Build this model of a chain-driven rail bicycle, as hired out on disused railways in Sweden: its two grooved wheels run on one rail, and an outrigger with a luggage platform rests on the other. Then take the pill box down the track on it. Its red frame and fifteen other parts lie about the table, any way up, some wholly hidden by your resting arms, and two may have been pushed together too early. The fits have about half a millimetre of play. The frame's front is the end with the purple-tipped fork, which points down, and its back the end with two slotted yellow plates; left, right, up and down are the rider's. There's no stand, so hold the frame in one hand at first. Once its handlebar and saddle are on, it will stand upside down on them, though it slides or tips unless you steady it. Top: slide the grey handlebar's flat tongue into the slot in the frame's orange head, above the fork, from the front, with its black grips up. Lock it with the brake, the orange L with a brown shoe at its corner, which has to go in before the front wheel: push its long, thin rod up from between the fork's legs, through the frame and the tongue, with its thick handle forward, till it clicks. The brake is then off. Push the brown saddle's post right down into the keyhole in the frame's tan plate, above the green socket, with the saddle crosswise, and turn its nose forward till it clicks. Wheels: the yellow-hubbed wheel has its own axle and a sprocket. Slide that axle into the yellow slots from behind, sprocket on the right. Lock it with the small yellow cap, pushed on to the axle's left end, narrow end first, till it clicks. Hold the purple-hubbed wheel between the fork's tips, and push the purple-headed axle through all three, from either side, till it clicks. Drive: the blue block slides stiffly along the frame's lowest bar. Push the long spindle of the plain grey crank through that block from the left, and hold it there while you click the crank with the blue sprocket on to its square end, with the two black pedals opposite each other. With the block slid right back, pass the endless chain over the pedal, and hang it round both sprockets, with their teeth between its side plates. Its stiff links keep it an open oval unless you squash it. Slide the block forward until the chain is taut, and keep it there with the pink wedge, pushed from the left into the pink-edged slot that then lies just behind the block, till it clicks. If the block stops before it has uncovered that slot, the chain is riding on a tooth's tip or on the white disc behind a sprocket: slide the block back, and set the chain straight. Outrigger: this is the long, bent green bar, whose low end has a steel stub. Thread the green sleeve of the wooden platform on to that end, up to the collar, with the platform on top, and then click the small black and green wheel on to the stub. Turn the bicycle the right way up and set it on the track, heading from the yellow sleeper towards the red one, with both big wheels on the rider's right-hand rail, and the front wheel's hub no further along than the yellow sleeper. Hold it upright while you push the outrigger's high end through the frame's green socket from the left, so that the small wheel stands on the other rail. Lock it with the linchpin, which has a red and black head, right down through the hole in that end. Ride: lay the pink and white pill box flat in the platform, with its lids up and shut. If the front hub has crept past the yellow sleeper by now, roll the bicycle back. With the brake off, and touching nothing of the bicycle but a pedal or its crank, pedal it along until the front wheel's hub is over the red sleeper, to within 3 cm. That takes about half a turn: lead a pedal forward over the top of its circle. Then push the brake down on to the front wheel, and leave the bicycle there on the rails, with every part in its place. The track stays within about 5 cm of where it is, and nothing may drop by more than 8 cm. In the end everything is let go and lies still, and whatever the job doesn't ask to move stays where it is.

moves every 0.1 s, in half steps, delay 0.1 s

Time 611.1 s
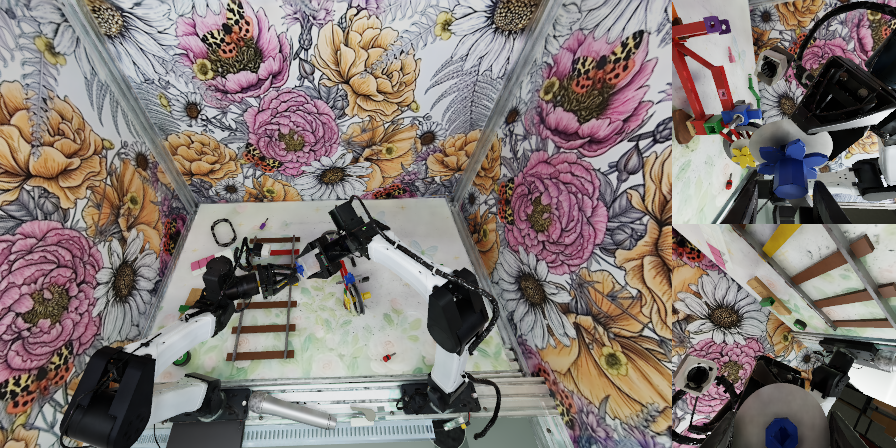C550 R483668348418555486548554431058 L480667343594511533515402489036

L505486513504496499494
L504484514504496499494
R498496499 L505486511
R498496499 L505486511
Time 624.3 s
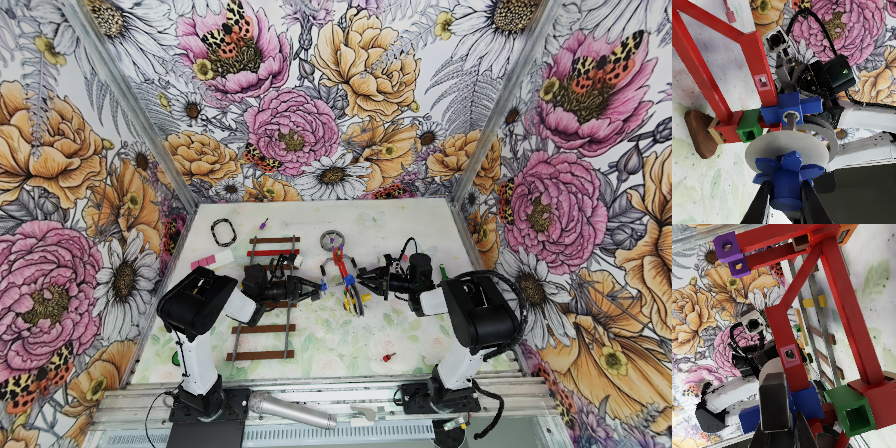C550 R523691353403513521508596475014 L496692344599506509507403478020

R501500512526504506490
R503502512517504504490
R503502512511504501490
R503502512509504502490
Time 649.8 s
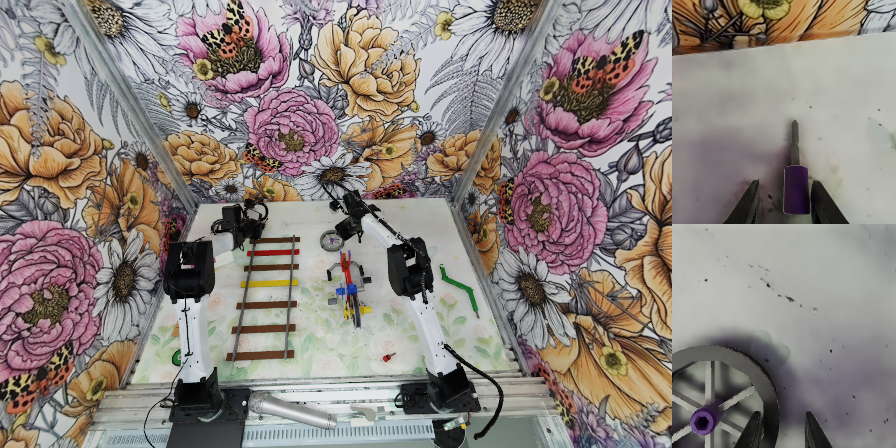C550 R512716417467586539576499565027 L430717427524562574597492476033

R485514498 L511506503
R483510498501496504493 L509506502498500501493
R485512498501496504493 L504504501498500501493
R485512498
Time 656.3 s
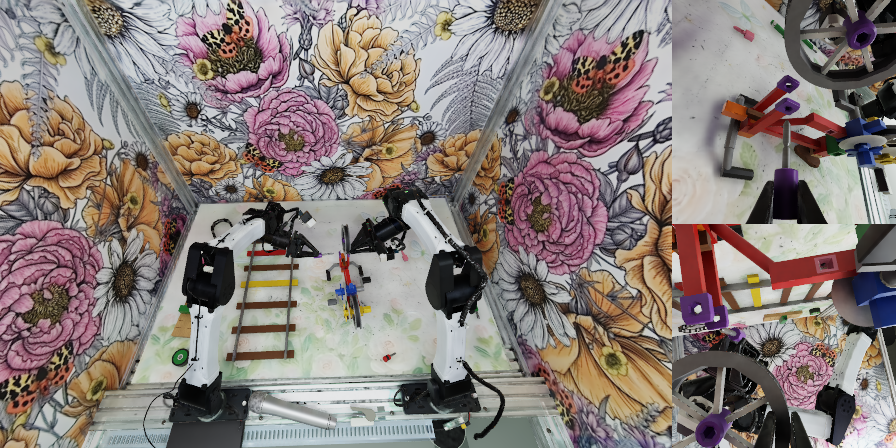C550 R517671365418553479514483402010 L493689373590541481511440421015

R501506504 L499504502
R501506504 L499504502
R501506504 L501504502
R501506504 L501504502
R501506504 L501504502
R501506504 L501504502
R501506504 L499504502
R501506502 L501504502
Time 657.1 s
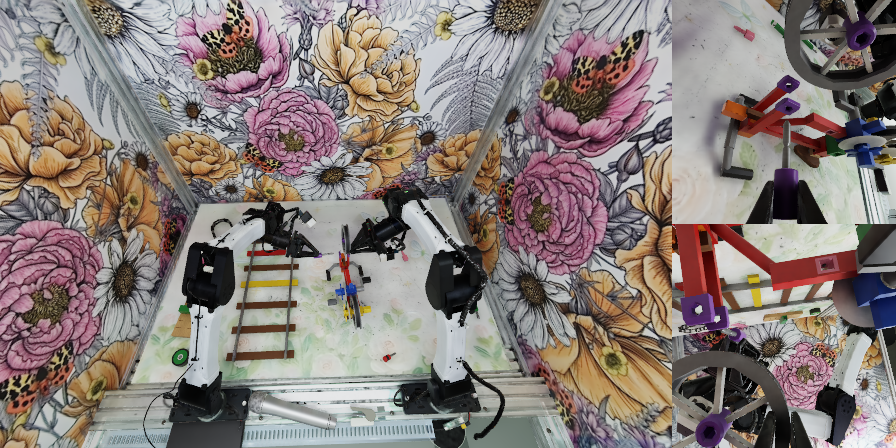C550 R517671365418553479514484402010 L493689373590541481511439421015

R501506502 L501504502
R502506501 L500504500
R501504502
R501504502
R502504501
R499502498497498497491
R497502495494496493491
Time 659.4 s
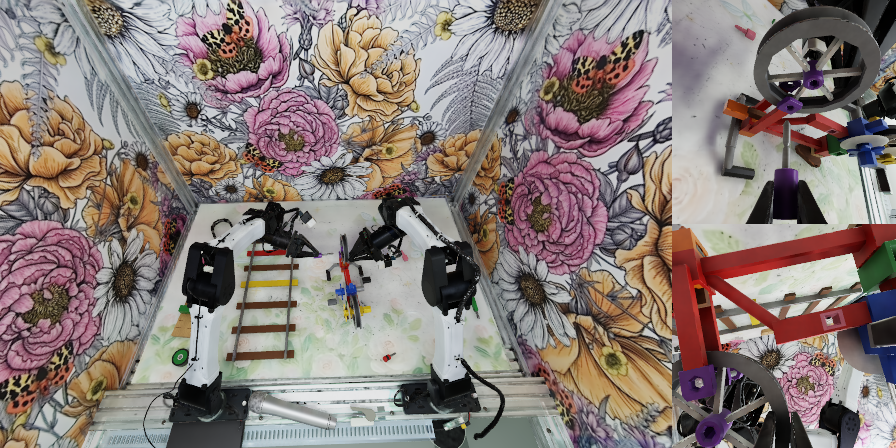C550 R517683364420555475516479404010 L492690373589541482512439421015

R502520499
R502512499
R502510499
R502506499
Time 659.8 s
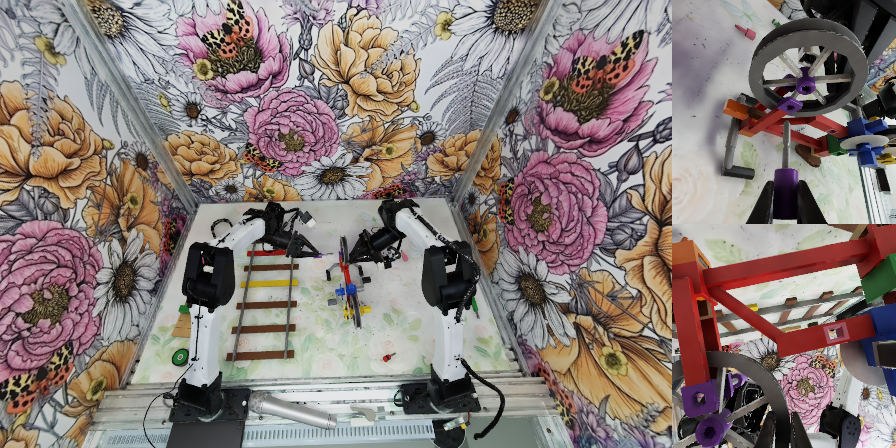C550 R517685364420555475516479404010 L492690373589541482512439421015

R502504499
R501504498
R501504498
R501504498
hold
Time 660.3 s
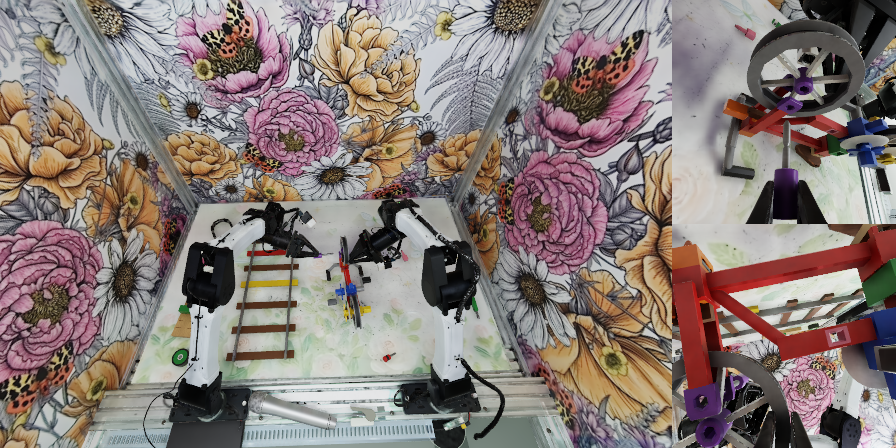C550 R517685364421556475516480403010 L492690373589541482512439421015

hold
hold
hold
hold
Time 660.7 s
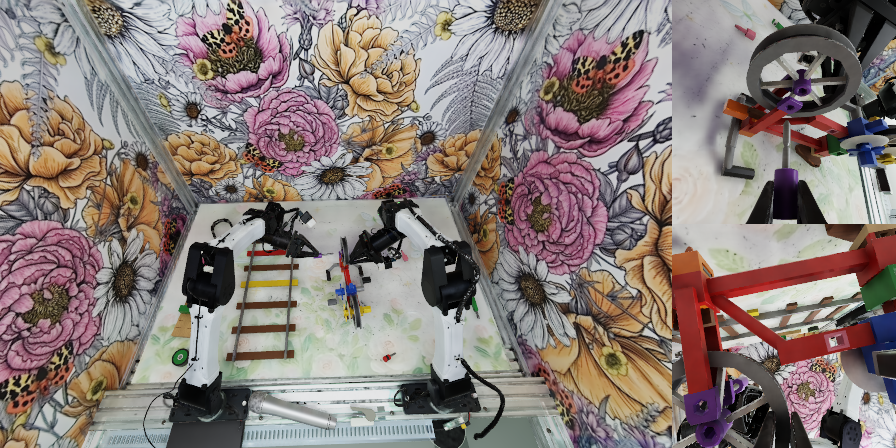C550 R517686364422557475516480403010 L492690373589541482512439421015

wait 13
R500500500
R500502500
R500508500
R501512502
R501512502
R499510502
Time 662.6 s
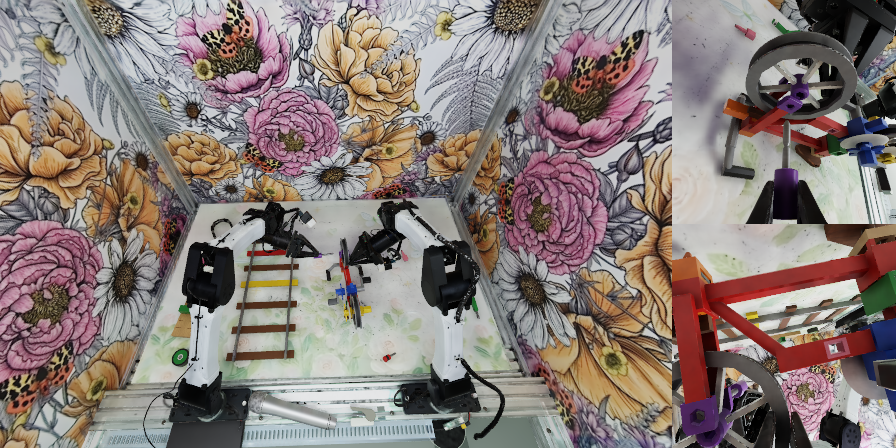C550 R517687364422557475516479404010 L492690373589541482512439421015

R499508502
R499504502
hold
hold
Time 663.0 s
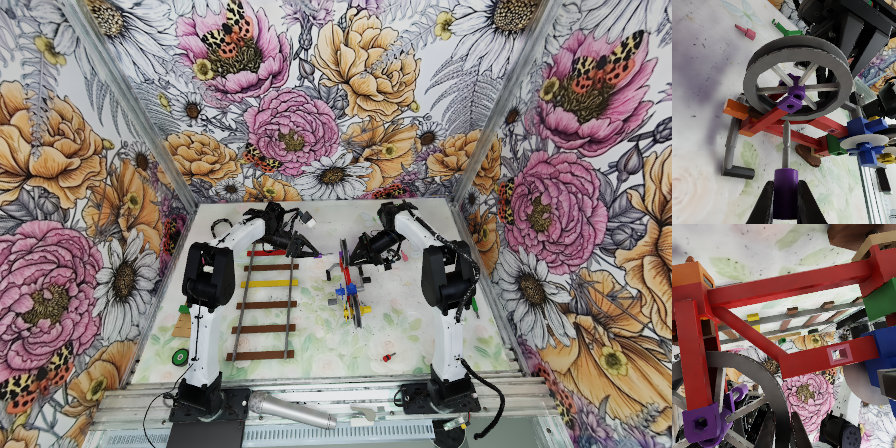C550 R517688364422557475516480403010 L492690373589541482512439421015

hold
R500504500
R501508502
R500512500
R502516501
R502514499
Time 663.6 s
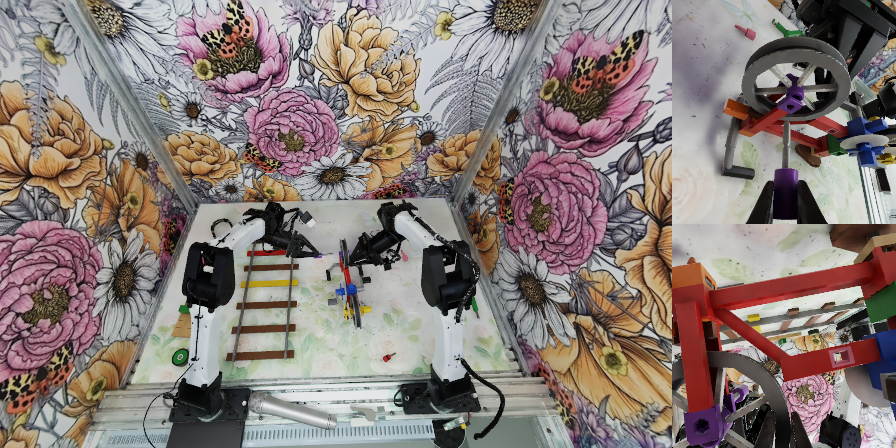C550 R517689364422557475517481403010 L492690373589541482512439421015

R501512502
R501510502
R501508502
R502508501
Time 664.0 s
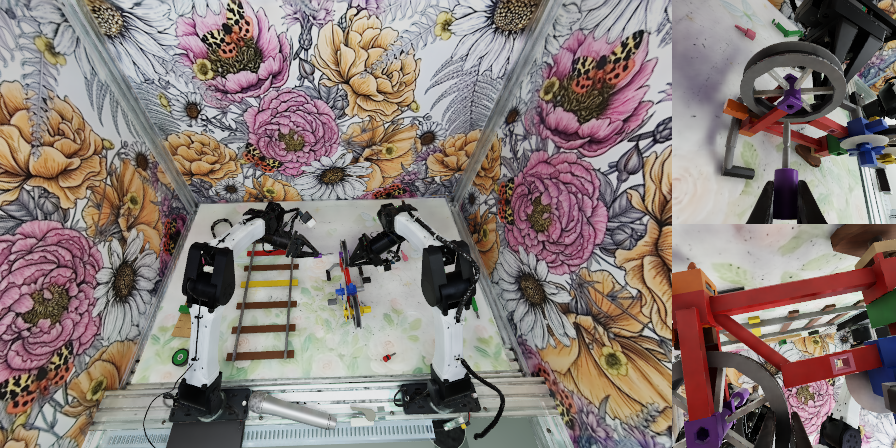C550 R517690364421557475517481403010 L492690373589541482512439421015

R502506501
R502506501
R502506501
R502506501
R502506501
R502506499
R500506500
R500506500
R500504500
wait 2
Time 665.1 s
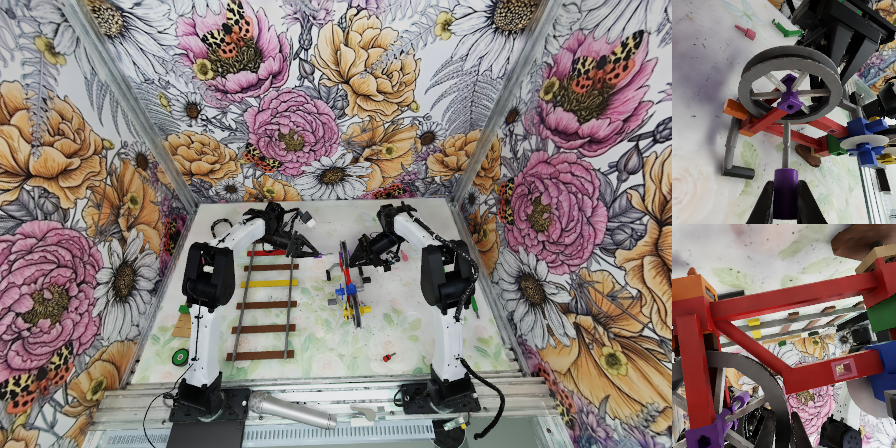C550 R517691364422557475517480403010 L492690373589541482512439421015

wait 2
R500500500498500499491
R502500499
R502502501
R502500501499502498491
hold
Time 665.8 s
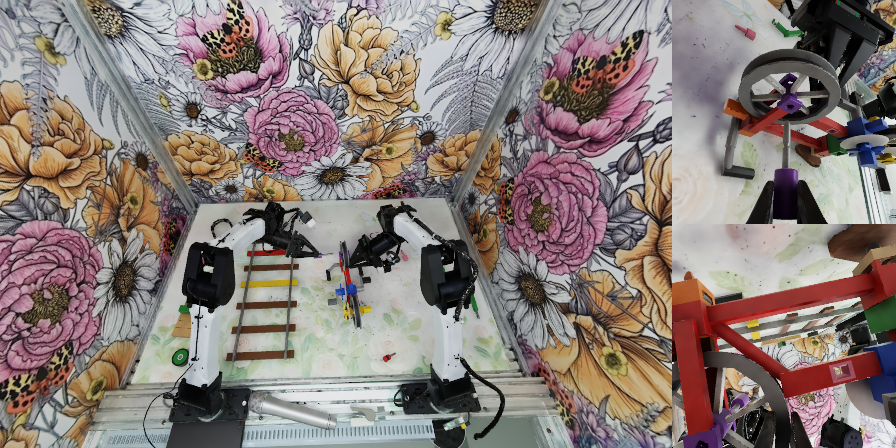C550 R517691364422557474517479404010 L492690373589541482512439421015

hold
hold
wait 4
R501496502
R501496502
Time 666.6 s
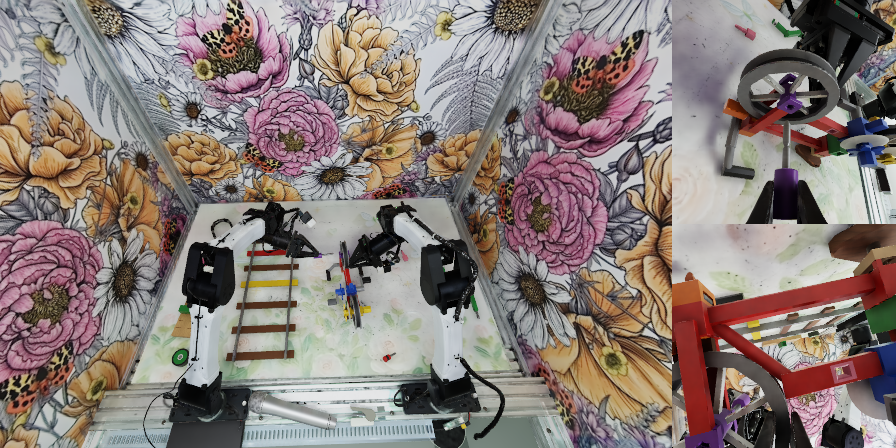C550 R517691364422557474516479404010 L492690373589541482512439421015

R501494502
R501494502
R501494502
R501494502
R501494502
R501494502
R501494502
R501494502
R501494502
R498492501
R500494500
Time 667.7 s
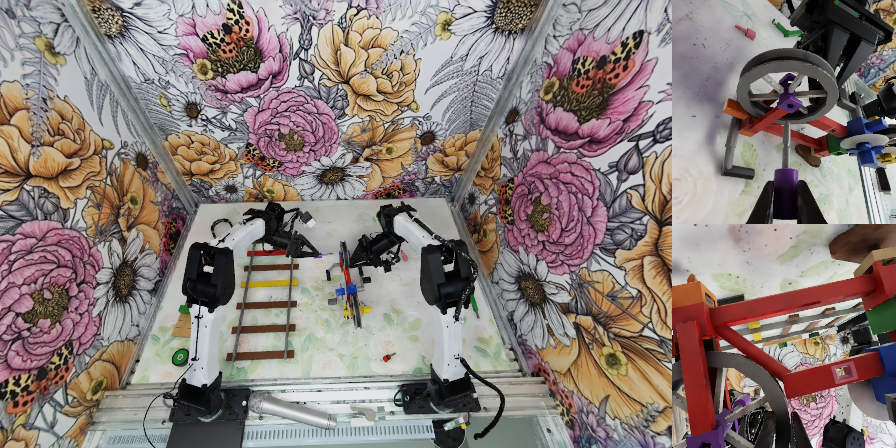C550 R517691364422557475516479404010 L492690373589541482512439421015

R500496500
R500496500
R499496498
hold
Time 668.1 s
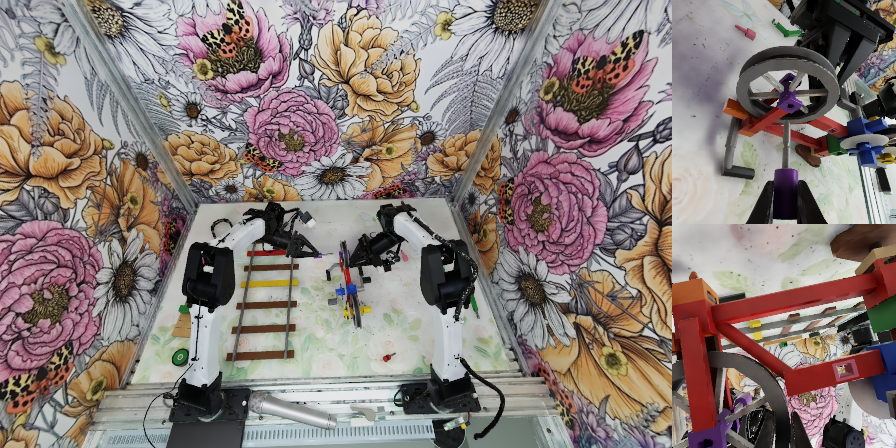C550 R517691364422557475516479404010 L492690373589541482512439421015

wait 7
R502500499
hold
hold
hold
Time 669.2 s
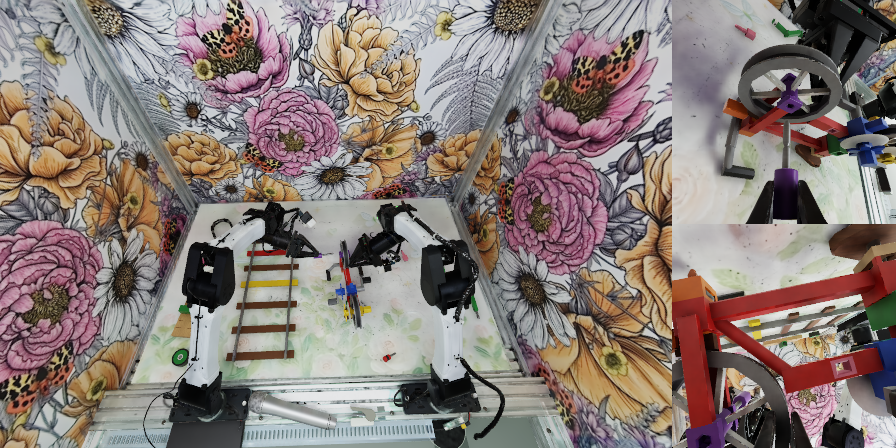C550 R517690364422557475516479404010 L492690373589541482512439421015

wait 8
R499498502
hold
hold
R499498502
R499498502
hold
hold
hold
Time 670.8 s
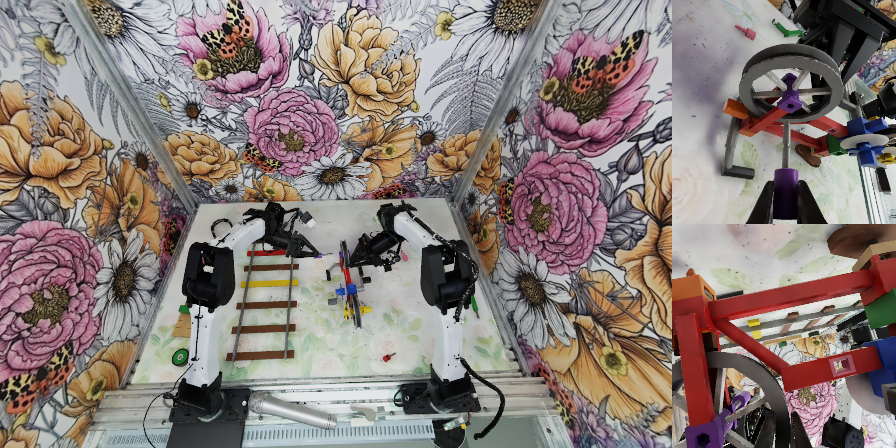C550 R517690364422557475516479404010 L492690373589541482512439421015

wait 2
L499502498501500498490
L501506496
L502506491503500495490
L502500493507498494490
L503490497509498494490
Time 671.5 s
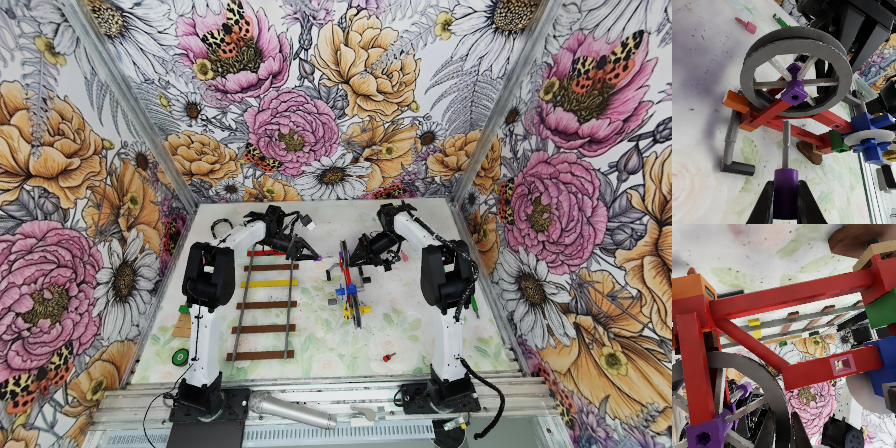C550 R517690364422557475516479404010 L492693371589541481512438422015

L505474503511500493490
L513460509513500493490
L519456508513500493490
L519456508511500493490
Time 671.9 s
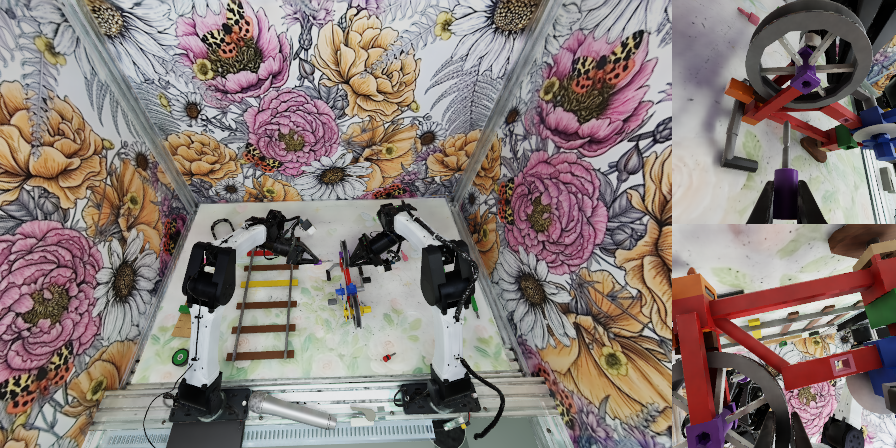C550 R517690364422557475516479404010 L492697371589541481512437423015

L519456508511500493490
L517456508509500494490
L512458507511500493490
L510458508511500493490
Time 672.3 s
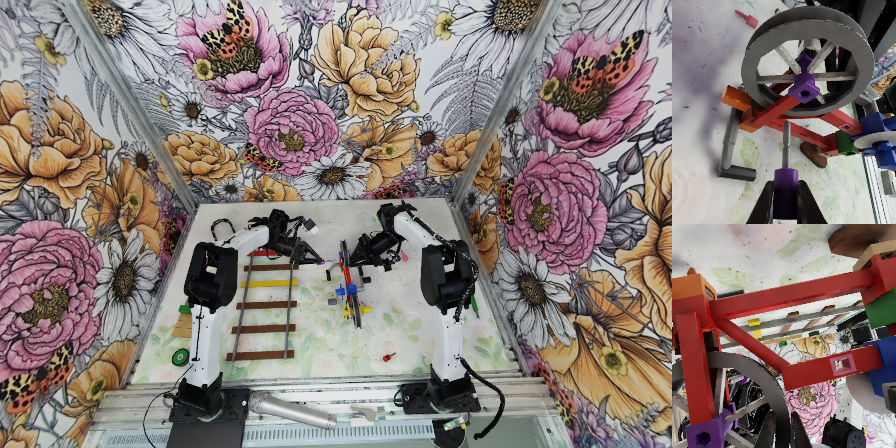C550 R517690364422557475516479404010 L495696371589541481512437423015

L506458509511500493490
L504458507511500493490
L504458507509500494490
L504458507509500494490
L504460507509500494490
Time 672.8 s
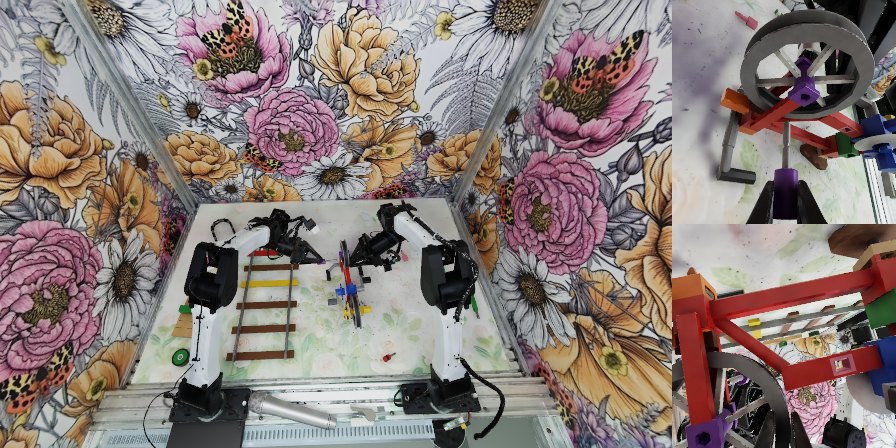C550 R517690364422557475516479404010 L495696371589541481512438423015

L503462505509500494490
L503474503507500494490
L502488501
L501504502
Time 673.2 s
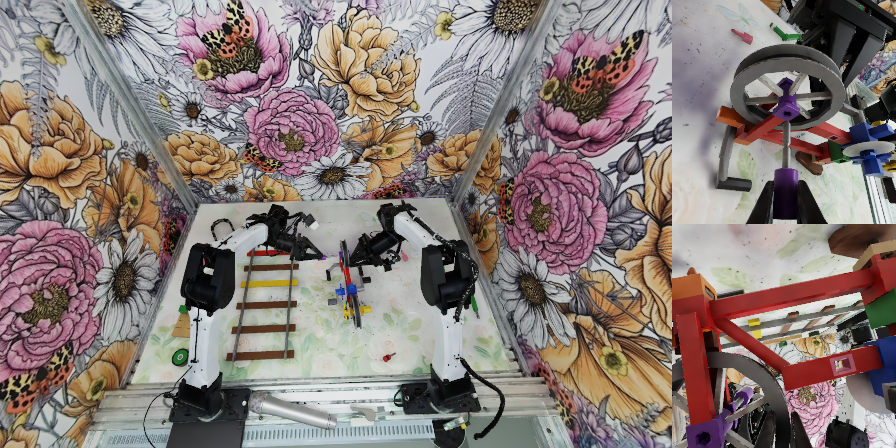C550 R517690364422557475516479404010 L496690372591539483510441420015

L500510500
L500510500
L500510500
L500510500
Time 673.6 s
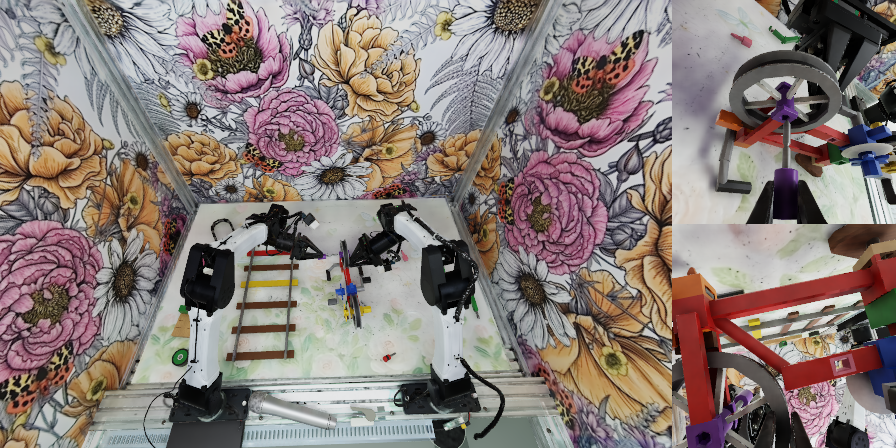C550 R517690364422557475516479404010 L496690372591539483510442420015

L499510498
L499508498
L499508498
L499508498
L499508498
L499508498
L499508498
L499508498
L499508498
L499508498
L499508498
L500506500
L500508500
L500506500
L502504499
L504500501
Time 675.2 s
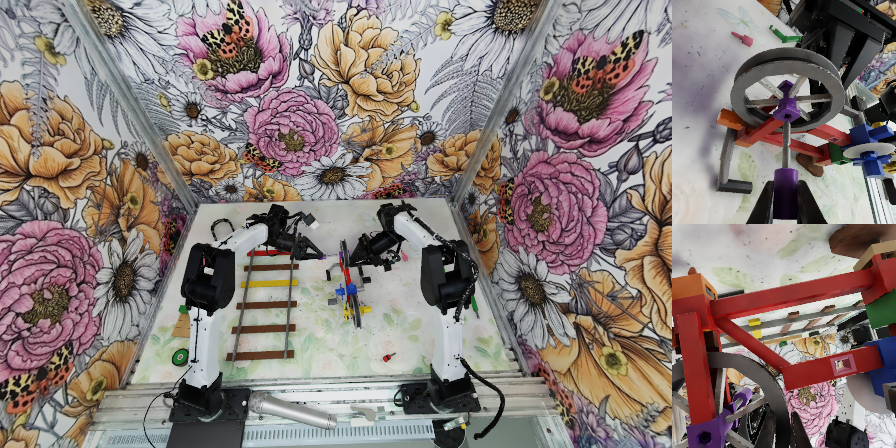C550 R517690364422557475516479403009 L496691372591539483510441420015

L511500501
L515498502
L516498504
L514498507
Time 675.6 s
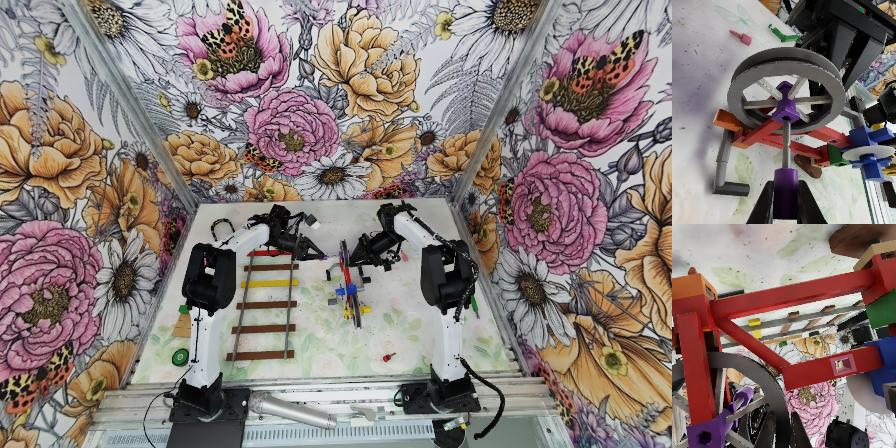C550 R517690364422557475516479403009 L497691371591538482510440421015

L508498506
L508498506
L505498505
L505498505
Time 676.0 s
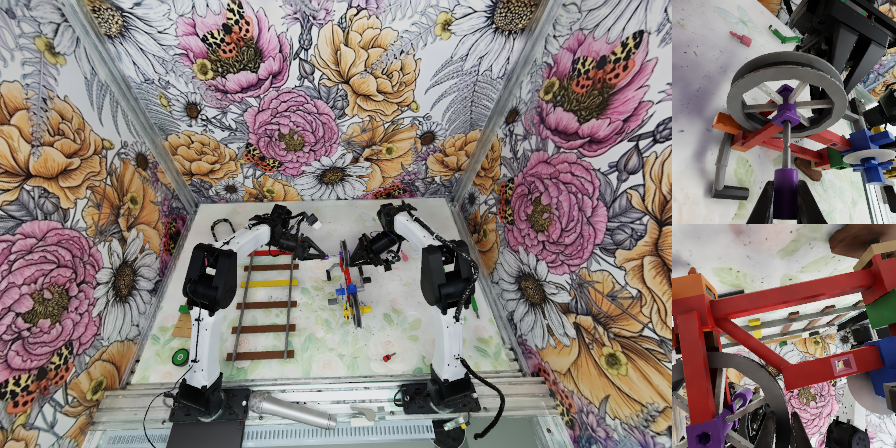C550 R517690364422557475516479403009 L498691372591538483510440421015

L505498503
L505498503
L505498503
L503498503
hold
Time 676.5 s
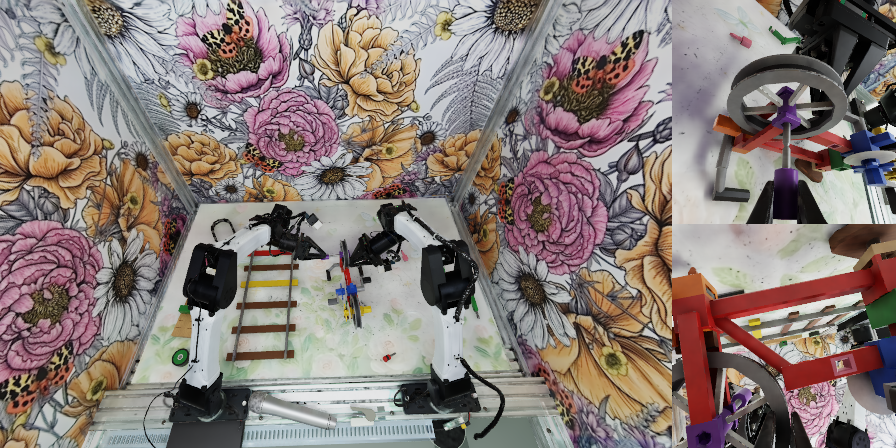C550 R517690364422557475516479403009 L498691372591538483510440420015

hold
L509498504
L516496504502500506490
R498498499501500502491 L525496502501496502490
R493496498 L533496500501494498490
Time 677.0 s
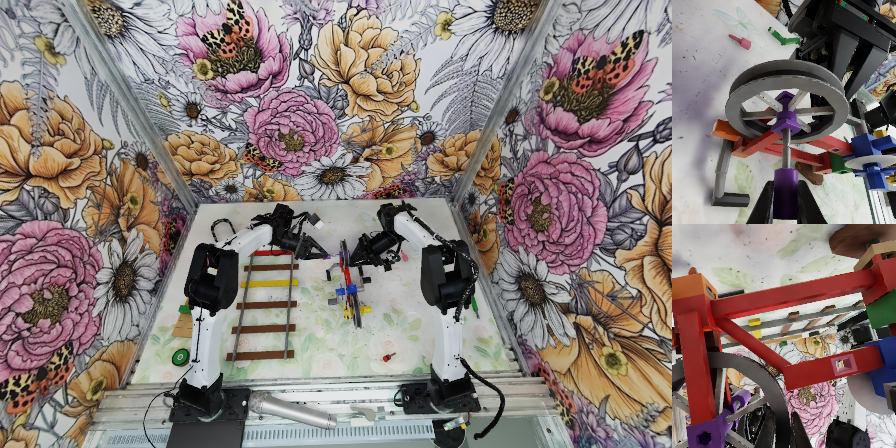C550 R517690364422557475516479403009 L500691372591539483510441420015

R491494496501498504491 L535494499502498493490
R489492497502498506491 L535492499502502493490
R484492496502496506491 L541490500505508497490
R482492494502496508491 L545488499508512500490
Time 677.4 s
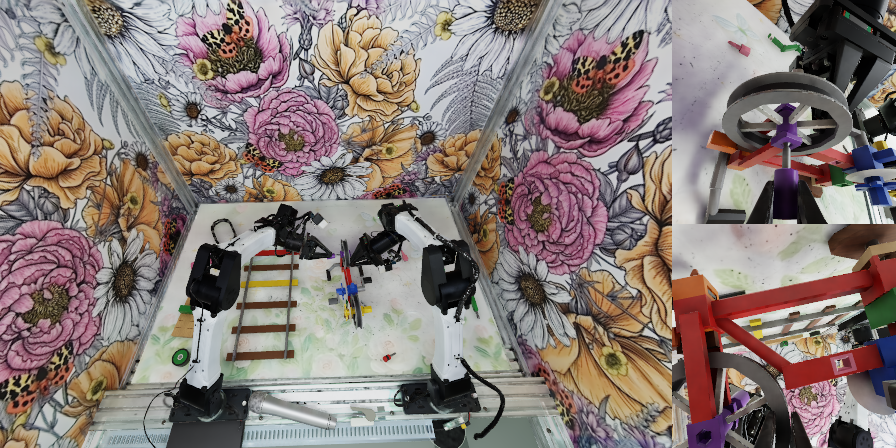C550 R518690364422557475515479403009 L503691373592536484510439422015

R475490492503494510491 L544486495509510502490
R465488486501492512491 L540484488511506503490
R462488483501490512491 L535486485512502499490
R464488482501490512491 L533486485511498495490
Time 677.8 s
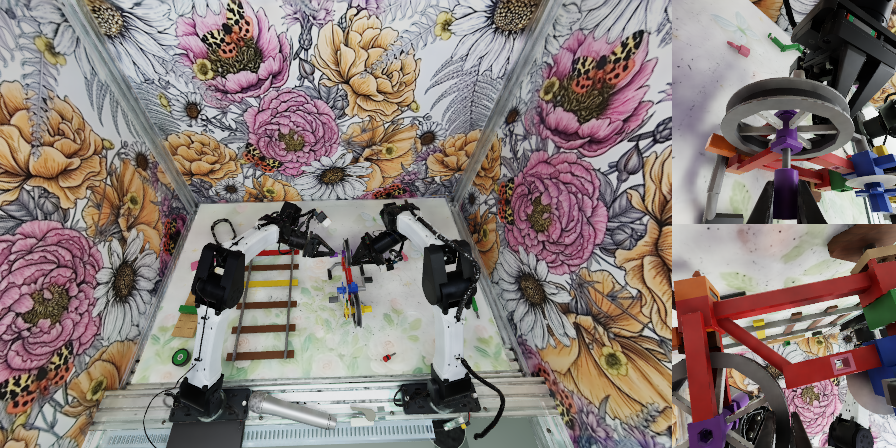C550 R519690365422558476514479403009 L506690374591537482510438423015

R465488484501490512491 L533486485514504490490
R464488482501492510491 L531488486515508488490
R462488483499492511491 L533486485513510493490
R462488483499492511491 L533486485512512497490
